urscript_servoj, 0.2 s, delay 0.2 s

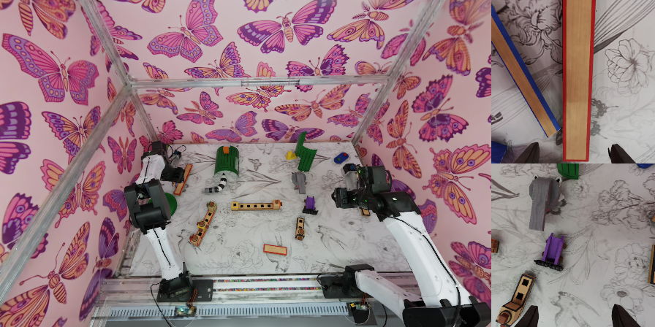R joints 5 60 63 -58 0 -1, 267 -285 217, 56 5 -82, 8 -100 -1, 57. L joints 15 122 101 -56 7 25, 457 405 69, 25 -6 -97, -19 -98 1, 57. Camera -105 73 888, 62 0 -78, -2 -100 -1
servoj([0.0812, 1.0397, 1.0961, -1.0160, -0.0024, -0.0090]) # right
rq_move(101) # right
servoj([0.2642, 2.1339, 1.7704, -0.9687, 0.1147, 0.4311]) # left
rq_move(100) # left

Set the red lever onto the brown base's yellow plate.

rq_move(100) # right
servoj([0.2716, 2.0941, 1.6968, -0.9357, 0.1167, 0.4396]) # left
rq_move(125) # left
